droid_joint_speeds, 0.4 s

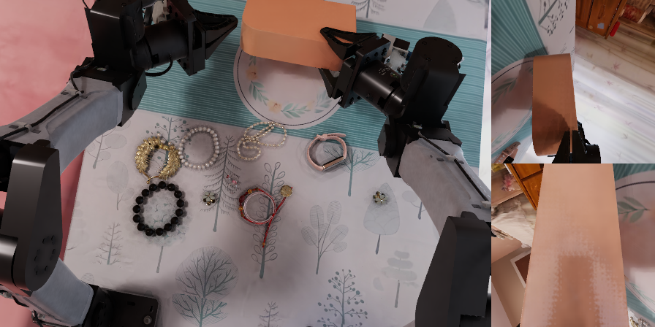R joints 4 113 58 25 -45 94, 473 -69 96, 56 75 -34, -53 1 -85, 46. L joints -2 113 59 26 47 -93, 479 82 111, 58 -75 -31, 49 2 87, 4. Camera 173 3 751, 14 3 -99, 18 -98 0

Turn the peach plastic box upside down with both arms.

[0.00, 0.00, 0.00, 0.00, 0.00, 0.00, 0.56, 0.01, 0.01, 0.01, -0.01, 0.01, 0.00, 1.00]
